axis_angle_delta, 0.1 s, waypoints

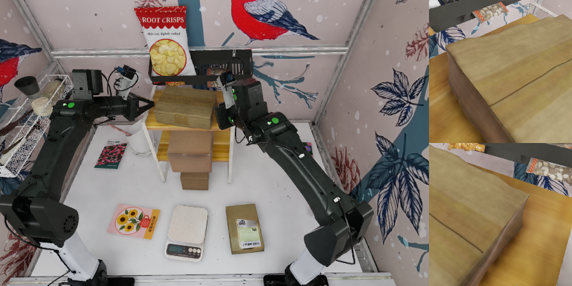R 423 -80 397, 81 38 -44, 43 -90 1, 16. L 454 148 392, 56 -73 -40, -73 -66 18, 0. Camera -128 -56 876, 65 0 -76, -1 -100 -1

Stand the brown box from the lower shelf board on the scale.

right position: -2.3 -1.3 -0.4; rotation: -0.78 -0.48 0.39 27.9; gripper: 2.5
left position: -2.3 2.2 1.5; rotation: 0.44 -0.66 0.60 5.8
